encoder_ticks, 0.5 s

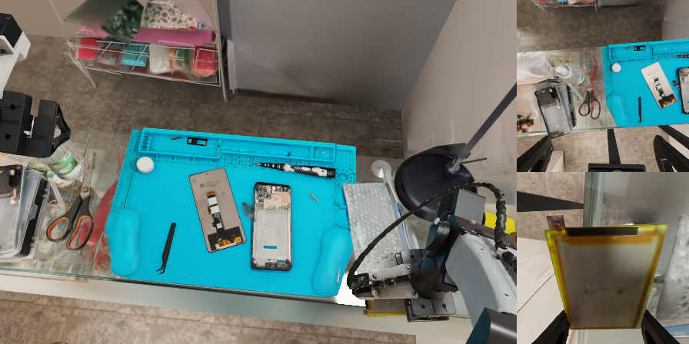R joints -11 94 49 -46 0 -114, 244 -279 16, -2 0 -100, 97 23 -2, 65. L joints 13 78 98 -83 5 11, 279 282 307, 45 2 -89, 3 -100 -1, 93. Camera 38 -59 753, 46 9 -88, 19 -98 0
1921,3115,2601,1527,2051,747,65,2201,2936,3162,1098,2107,2173,93

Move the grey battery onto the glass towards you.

1921,3115,2601,1526,2051,747,75,2201,2936,3162,1098,2107,2173,93
